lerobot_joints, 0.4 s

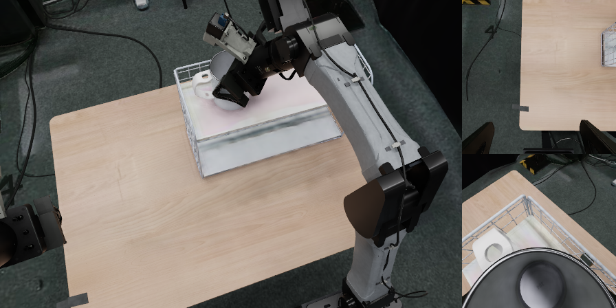R joints 5 114 121 -62 -28 -33, 482 -106 269, 46 52 -72, 74 -67 -2, 92. L joints 13 78 103 -86 6 10, 273 276 324, 48 0 -87, 3 -100 1, 91. Camera 59 30 812, 42 -14 -90, -32 -95 0
{"right_j1.pos": 5.3, "right_j2.pos": 114.5, "right_j3.pos": 121.4, "right_j4.pos": -62.3, "right_j5.pos": -28.3, "right_j6.pos": -33.2, "right_grip.pos": 100, "left_j1.pos": 13.1, "left_j2.pos": 77.7, "left_j3.pos": 102.5, "left_j4.pos": -86.4, "left_j5.pos": 6.1, "left_j6.pos": 10.1, "left_grip.pos": 99}

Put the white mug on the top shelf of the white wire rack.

{"right_j1.pos": 4.8, "right_j2.pos": 114.4, "right_j3.pos": 124.9, "right_j4.pos": -66.4, "right_j5.pos": -28.2, "right_j6.pos": -33.6, "right_grip.pos": 100, "left_j1.pos": 13.1, "left_j2.pos": 77.7, "left_j3.pos": 102.5, "left_j4.pos": -86.4, "left_j5.pos": 6.1, "left_j6.pos": 10.1, "left_grip.pos": 100}
